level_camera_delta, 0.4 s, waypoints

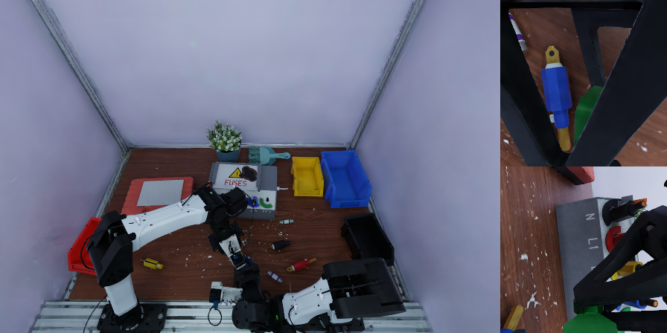R -44 772 246, -40 21 89, 14 -95 28, 66. L -60 768 279, 27 92 -30, -87 10 -48, 21. Camera 877, -1 77 64, 100 1 0

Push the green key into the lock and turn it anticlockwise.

R501499501500501501452 L500501500500500500489
